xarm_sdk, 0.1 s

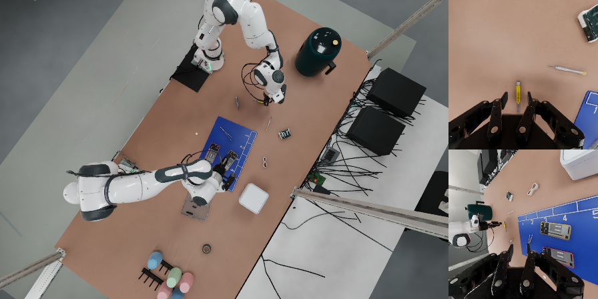R 474 -45 232, -1 71 -71, 1 -71 -71, 36. L 475 454 58, 0 0 -100, 36 -93 0, 52. Camera 513 -136 1423, -7 10 -99, 84 54 0
right.set_servo_cartesian([474.3, -45.1, 231.7, -135.0, 0.2, 0.9])
right.set_gripper_position(344)
left.set_servo_cartesian([475.1, 454.2, 57.9, -179.9, 0.1, 21.1])
left.set_gripper_position(489)

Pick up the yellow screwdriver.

right.set_servo_cartesian([474.8, -44.7, 231.4, -134.9, 0.2, 0.9])
right.set_gripper_position(342)
left.set_servo_cartesian([474.5, 455.0, 44.3, -179.9, 0.1, 21.2])
left.set_gripper_position(321)
